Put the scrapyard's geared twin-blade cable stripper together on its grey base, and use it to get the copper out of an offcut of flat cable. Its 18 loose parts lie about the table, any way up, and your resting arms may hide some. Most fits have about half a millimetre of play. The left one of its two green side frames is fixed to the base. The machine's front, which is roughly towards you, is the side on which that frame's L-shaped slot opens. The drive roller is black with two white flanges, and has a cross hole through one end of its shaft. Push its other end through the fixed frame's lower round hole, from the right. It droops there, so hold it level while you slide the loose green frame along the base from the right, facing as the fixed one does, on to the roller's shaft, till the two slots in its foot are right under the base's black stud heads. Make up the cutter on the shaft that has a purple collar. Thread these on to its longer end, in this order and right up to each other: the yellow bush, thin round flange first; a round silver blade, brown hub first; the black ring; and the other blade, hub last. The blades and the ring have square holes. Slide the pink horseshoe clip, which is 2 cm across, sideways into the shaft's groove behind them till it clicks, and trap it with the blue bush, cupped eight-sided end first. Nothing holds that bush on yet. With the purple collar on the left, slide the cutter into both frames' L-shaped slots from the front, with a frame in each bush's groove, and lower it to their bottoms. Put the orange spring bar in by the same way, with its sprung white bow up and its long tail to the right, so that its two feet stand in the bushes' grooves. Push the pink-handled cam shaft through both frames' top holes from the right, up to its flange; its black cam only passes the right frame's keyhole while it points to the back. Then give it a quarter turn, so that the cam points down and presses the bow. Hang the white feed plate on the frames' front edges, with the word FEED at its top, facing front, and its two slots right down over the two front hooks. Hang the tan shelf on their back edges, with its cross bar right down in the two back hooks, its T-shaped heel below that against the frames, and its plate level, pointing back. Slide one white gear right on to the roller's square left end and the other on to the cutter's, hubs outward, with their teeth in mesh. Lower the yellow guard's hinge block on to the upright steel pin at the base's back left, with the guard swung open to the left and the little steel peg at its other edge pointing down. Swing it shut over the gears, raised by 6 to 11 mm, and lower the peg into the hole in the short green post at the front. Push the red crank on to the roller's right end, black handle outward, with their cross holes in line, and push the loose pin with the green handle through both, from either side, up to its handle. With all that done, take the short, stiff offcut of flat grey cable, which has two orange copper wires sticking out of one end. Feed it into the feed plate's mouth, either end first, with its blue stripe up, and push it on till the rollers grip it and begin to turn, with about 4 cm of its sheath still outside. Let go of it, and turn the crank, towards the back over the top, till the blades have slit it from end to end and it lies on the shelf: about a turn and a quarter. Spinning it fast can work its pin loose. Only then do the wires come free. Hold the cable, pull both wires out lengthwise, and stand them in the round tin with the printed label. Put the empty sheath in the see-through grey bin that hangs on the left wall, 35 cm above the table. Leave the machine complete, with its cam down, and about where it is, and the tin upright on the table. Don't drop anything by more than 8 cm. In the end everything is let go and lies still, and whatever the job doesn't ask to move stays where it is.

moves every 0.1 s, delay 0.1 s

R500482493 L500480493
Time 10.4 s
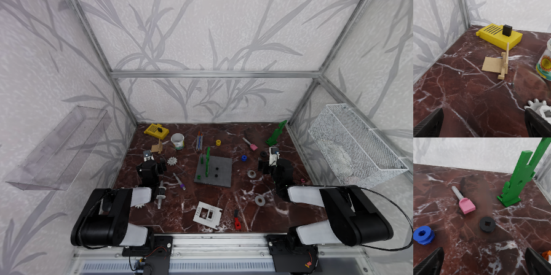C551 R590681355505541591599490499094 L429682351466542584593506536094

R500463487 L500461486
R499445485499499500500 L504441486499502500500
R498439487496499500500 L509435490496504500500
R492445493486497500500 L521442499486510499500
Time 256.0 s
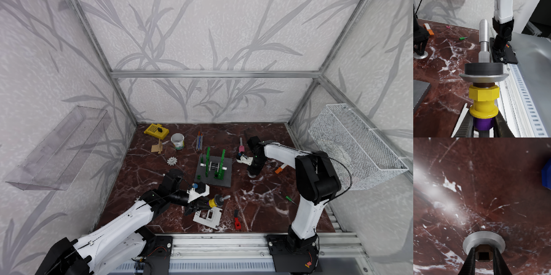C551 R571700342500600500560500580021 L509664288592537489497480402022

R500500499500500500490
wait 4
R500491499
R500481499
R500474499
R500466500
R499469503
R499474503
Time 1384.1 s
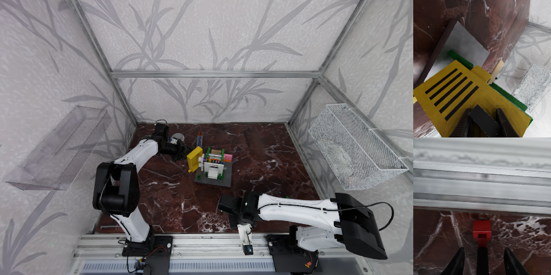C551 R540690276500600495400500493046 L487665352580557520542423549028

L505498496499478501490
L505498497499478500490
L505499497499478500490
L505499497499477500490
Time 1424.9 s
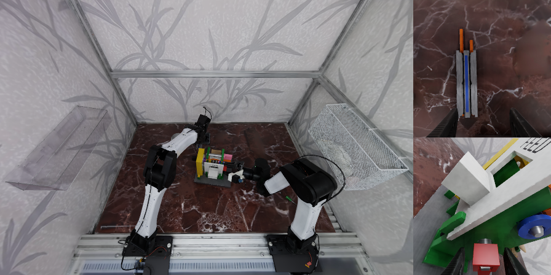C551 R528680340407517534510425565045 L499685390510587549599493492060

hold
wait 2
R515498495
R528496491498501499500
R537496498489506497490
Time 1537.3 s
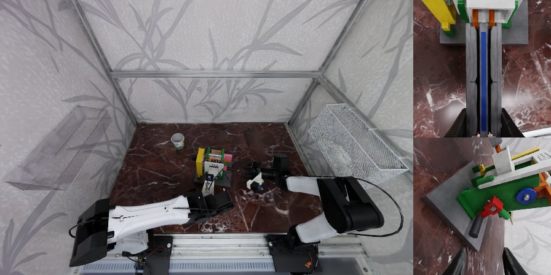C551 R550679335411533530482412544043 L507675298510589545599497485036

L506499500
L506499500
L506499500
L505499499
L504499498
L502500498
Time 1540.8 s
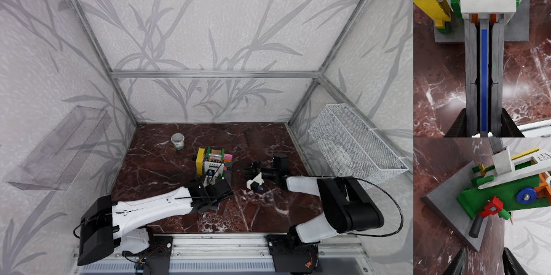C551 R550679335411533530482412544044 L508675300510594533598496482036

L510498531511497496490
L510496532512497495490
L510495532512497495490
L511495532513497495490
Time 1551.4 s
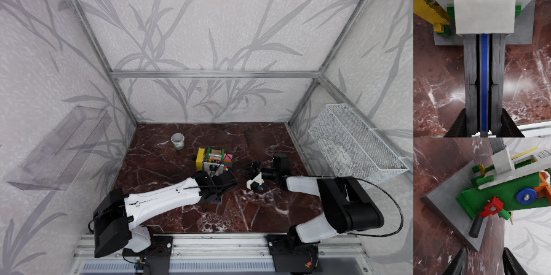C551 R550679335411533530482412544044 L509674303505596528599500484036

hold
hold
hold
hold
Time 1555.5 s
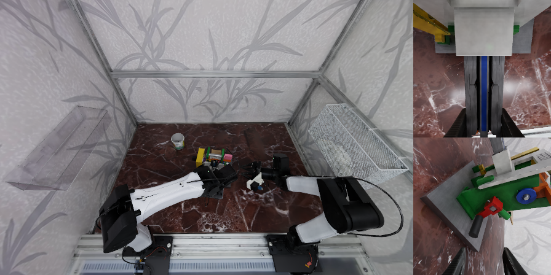C551 R550679335411533530482412544044 L510674308504596527599500485036

L499502502
L499502502
L499502502
L499502502
L499502501
L499502501
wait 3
L499501500501500501517
L499501500501500501517
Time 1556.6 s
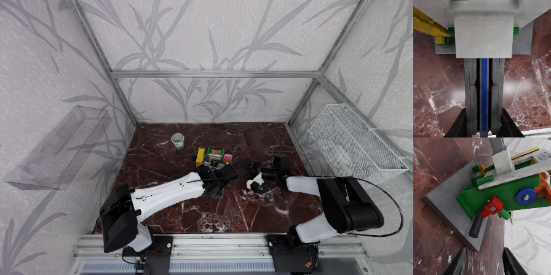C551 R550679335411533530482412544044 L510674308504596528599500485039

L499501500500500501513
L498500499
L498499499
L498498499
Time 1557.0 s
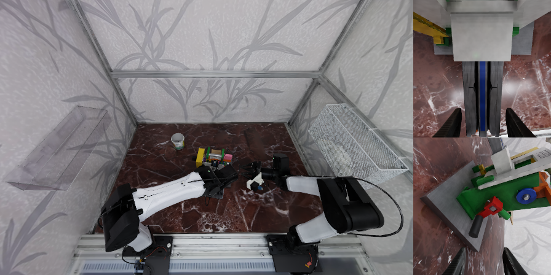C551 R550679335411533530482412544044 L510675308503596528599501485051

L498498499
L498498499
L498498499
L498498499
L498498499
L499498500
L499498500
L499498500
L499498500
L499498500
L499498499
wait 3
L500498499505500499500
L500498499509500498500
L500498499513500497500
L504495500515499495500
L506493503517498493500
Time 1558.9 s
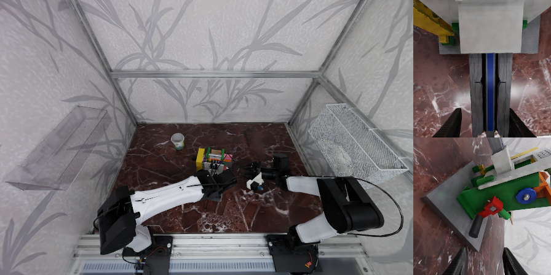C551 R550679335411533530482412544044 L509676307502594535599504483051

L506493505517498493500
L505493506517498493500
L506492506517498492500
L506492506513498493500
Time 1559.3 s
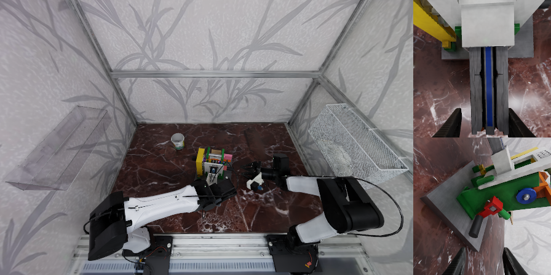C551 R550679335411533530482412544044 L509676306505587548598504483051

L506492506509498494500
L506492506506497495500
L505494504504498495500
L504495502503498496500
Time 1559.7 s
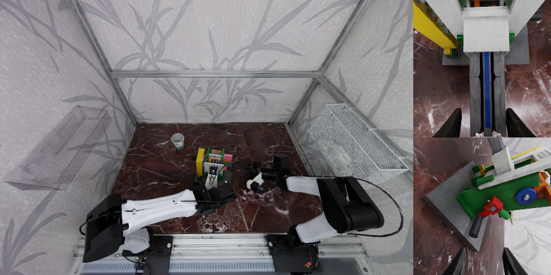C551 R550679335411533530482412544044 L509675307507584554599502484051

L504496501502499496500
L503496501502499497500
L503496501502499497500
L503497501502499497500
L503497501501499497500
L503497500501499497500
L503497500501500497500
L503497500501499497500
L503497500501500497500
L503497500501500497500
L503497500501500497500
L503497500501500497500
L503497500501500497500
L503497500501500497500
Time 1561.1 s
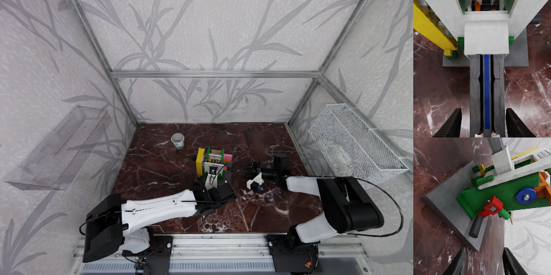C551 R550679335411533530482412544044 L510674308507583555599501485051

L502498500
hold
hold
hold
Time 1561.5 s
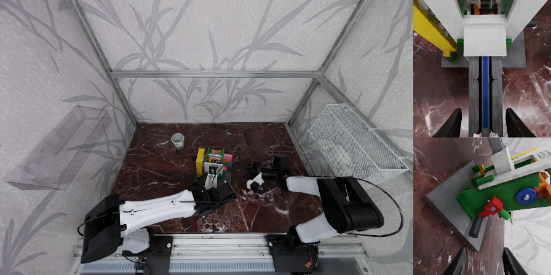C551 R550679335411533530482412544044 L510674308509583555599500485051

L501501499500500500495
L501502498501500500495
L501504498
L501504498
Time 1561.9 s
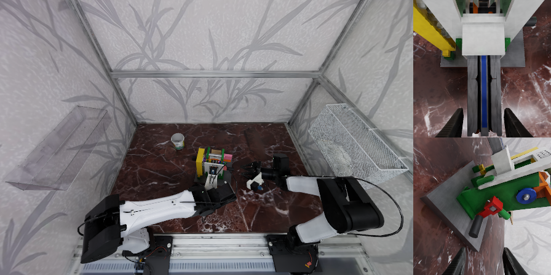C551 R550679335411533530482412544044 L510675307509583555599500484047

L500502500
hold
hold
hold
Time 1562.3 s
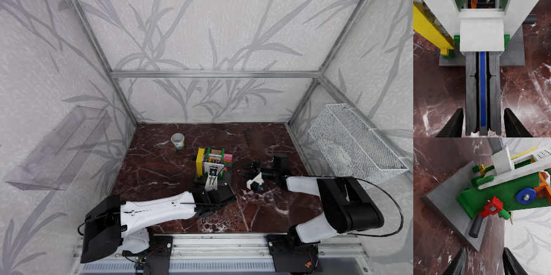C551 R550679335411533530482412544044 L510675307509583555599500484047

hold
hold
hold
hold
hold
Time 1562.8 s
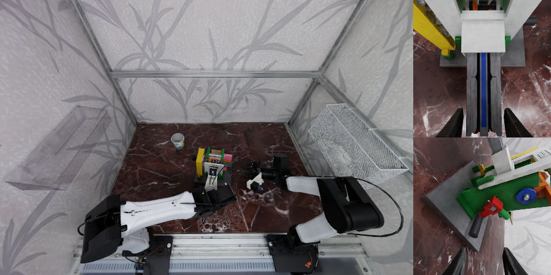C551 R550679335411533530482412544044 L510675307509582556599500485047

L500501500500500501478
L500501500500500501478
L500501500500500501488
L500501500500500501490
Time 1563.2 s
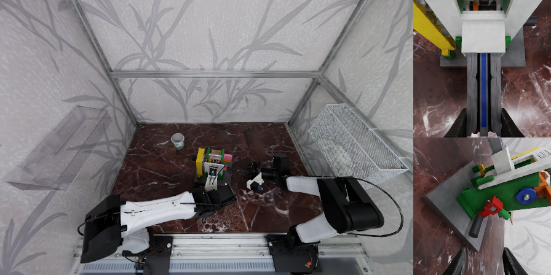C551 R550679335411533530482412544044 L510675307509582556599500485035

L500501500500500501490
L500501500500500501490
hold
hold
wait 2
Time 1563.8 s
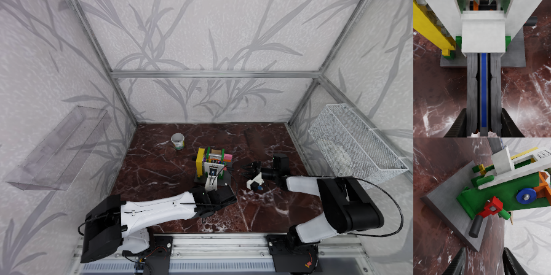C551 R550679335411533530482412544044 L510675307508582556599500485035

L500501501
L501500503
L501500504
L501499505498501501490
L502499505
L502499506
L503499508
L503499509498501500490
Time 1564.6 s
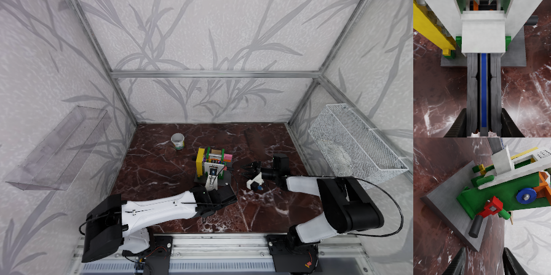C551 R550679335411533530482412544044 L510675307508583556599501485035

L503499511
L504499512
L503499511
L503499510
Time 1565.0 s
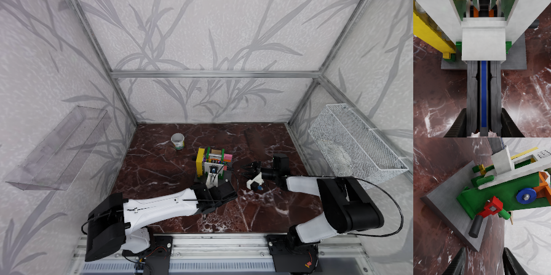C551 R550679335411533530482412544044 L511674310507583555599501486035

L503499510498502499490
L504499511
L504499511
L504499510497501499490
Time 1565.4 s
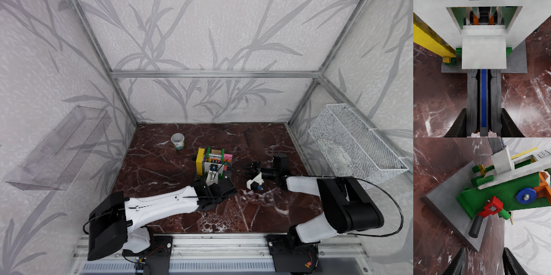C551 R550679335411533530482412544044 L511674312507583555599502485035

L504499507497501499490
L503500504
L502500501
L502500500498502499490
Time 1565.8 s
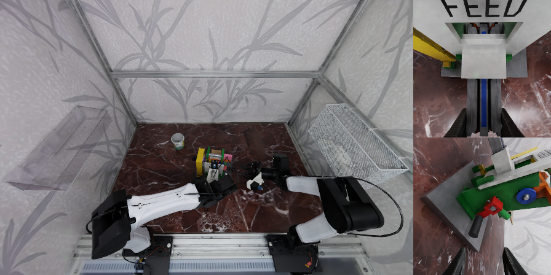C551 R550679335411533530482412544044 L511674314507584555599502486036

L502500500498502499490
L502500500498502499490
L502500501498502499490
L502500500498502499490
L502500500
L502500500498501498490
L502500500498501498490
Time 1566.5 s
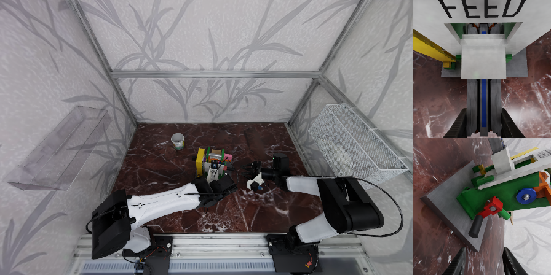C551 R550679335411533530482412544044 L511674314507584555599502485036

L502500500498501498490
L502500500498501498490
L502500500
L502500500
L502500499
L502500498
L502500498
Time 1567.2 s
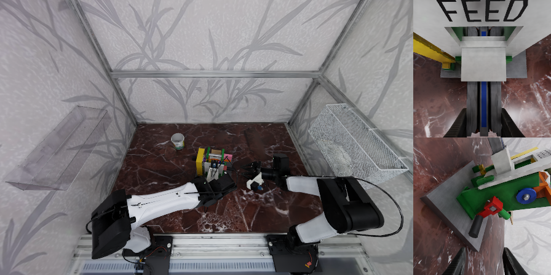C551 R550679335411533530482412544044 L511674314508584554599501485036

L502500498
L502500498
L502500498
L501500498
hold
L501500500
L501500502
L502500504
L502500505
L502501505
L502501506
